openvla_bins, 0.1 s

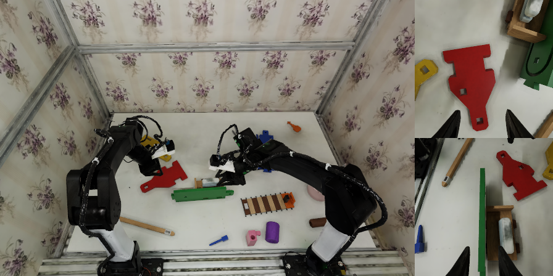R 45 154 833, -70 52 49, -9 -74 67, 32. L -193 118 887, 38 51 77, 39 67 -63, 53. Camera 875, 0 -64 -77

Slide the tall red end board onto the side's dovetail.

122 132 129 128 127 128 89 117 132 129 130 127 123 145
